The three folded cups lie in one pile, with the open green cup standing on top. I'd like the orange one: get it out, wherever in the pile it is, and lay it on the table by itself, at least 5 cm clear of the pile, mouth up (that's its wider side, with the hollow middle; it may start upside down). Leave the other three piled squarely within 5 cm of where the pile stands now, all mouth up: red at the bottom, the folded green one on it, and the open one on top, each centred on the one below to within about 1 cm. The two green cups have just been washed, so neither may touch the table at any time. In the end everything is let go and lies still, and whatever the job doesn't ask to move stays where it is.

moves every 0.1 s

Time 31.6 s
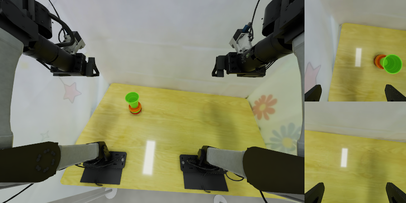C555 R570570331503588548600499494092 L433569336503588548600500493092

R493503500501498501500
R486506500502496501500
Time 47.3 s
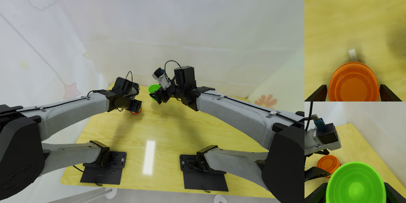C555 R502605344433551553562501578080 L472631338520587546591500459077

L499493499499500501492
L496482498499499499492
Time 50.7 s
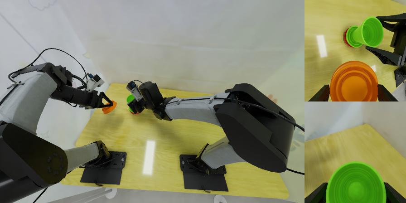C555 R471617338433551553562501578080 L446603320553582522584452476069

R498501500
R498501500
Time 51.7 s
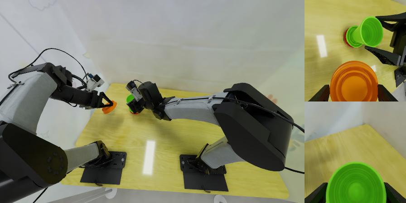C555 R470617338433551553562501578082 L446603320553582522584452476069

R500500500500500500513 L500500500
R500499500500500500508
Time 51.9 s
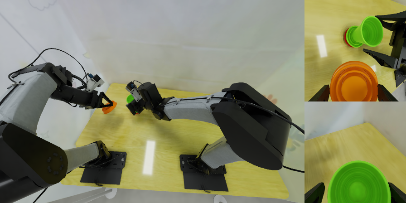C555 R470618338433552553562501578091 L446603320553582522584452476069

R501496501
R505494498 L505497501498499498500
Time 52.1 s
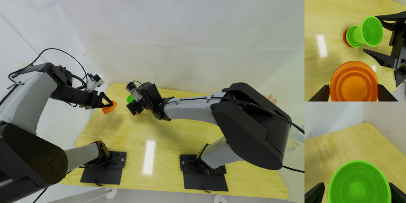C555 R470619338433553552562501578091 L446603320553582522584452476069

R509492495 L509495502497498496500
R520488486501500503500 L521490506494497491500
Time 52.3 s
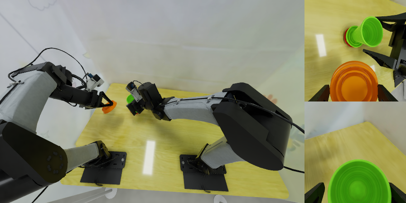C555 R470619338433553552562501578091 L446603320553582522584451477069

R531484478501500504500 L532485509491497486500
R529488481 L529486508492497487500
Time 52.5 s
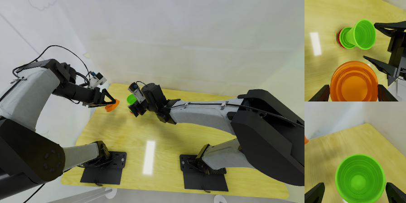C555 R475614333432550553562501579091 L451601322559579518581445480069

R531489483499499505500 L529485507491495486500
R536491485498498506500 L532484507490495485500
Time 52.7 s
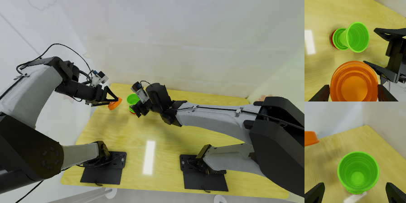C555 R479612332431549553562503578091 L454599323563576516578439484069

R538492483498498507500 L533484508490496485500
R536487487498496511500 L533484508489495485500
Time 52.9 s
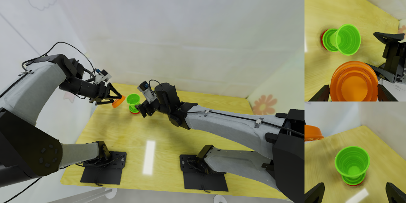C555 R485609331429546554563505578091 L459597324567573513574434488069

R537488489497494513500 L534484507489495484500
R538489491496493514500 L534484507489495484500
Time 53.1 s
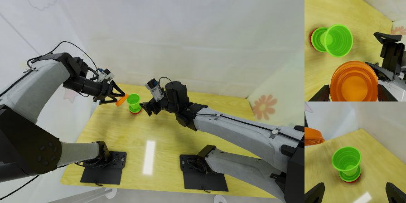C555 R492606332427541554563510577091 L463595325572569510569428493069

R536488489496491516500 L535485508489495484500
R534487487496490517500 L535485509488495483500
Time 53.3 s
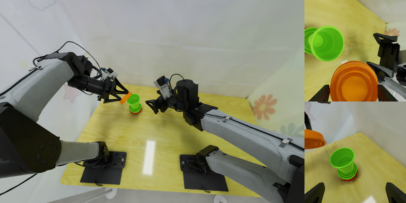C555 R499603333423535554561516577091 L468594327576564509564423498069

R532487486497489517500 L534485508488496483500
R530484486497489518500 L535485507487496483500
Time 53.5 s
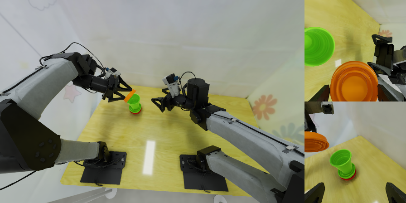C555 R506601333420529553559522578091 L473592328581559508559419503069

R531483486497488519500 L537485507486496482500
R526486485497488518500 L535487505486496483500
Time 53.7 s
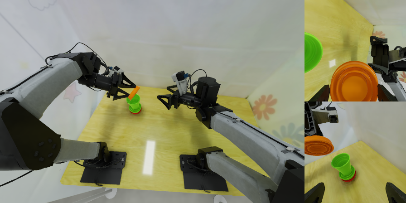C555 R512596334417521552555526579091 L478590331585553508552415505069

R519490483497488515500 L538489503482495481500
R514497482494489512500 L542492502479496480500
